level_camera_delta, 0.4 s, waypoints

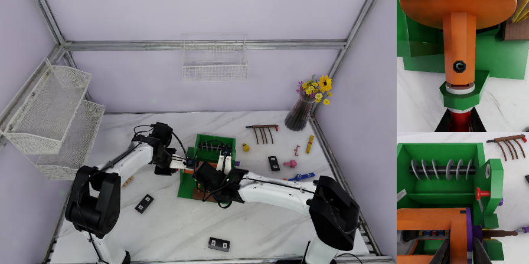R 94 758 428, 12 68 72, 99 -1 -15, 24. L -93 793 473, 29 93 22, -15 27 -95, 20. Camera 878, 0 77 64, 100 0 0

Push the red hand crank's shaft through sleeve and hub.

R498500499501500501499 L500500500498501500497
